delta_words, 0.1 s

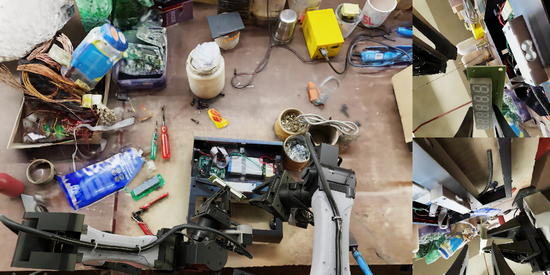R 119 839 175, -68 73 10, -39 -25 -89, 25. L 44 848 189, 42 19 89, -40 92 -1, 20. Camera 1019, 0 93 36, 100 0 0

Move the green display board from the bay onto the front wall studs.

R left 6 down 6 away 1 tipnear 1 cw 2 tipright 1 close 1 L right 0 tipaway 0 close 5
